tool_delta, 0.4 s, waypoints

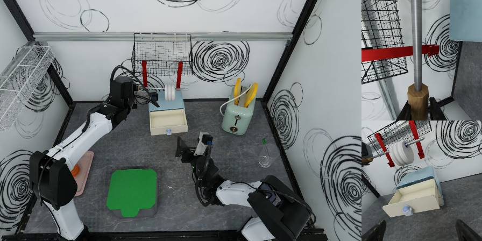R 44 706 476, -26 3 97, 89 39 23, 89. L -197 589 655, -2 36 93, -6 93 -36, 22. Camera 895, 1 77 63, 100 -1 0

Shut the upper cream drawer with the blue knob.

R498497513505500465501 L496498505501496499478
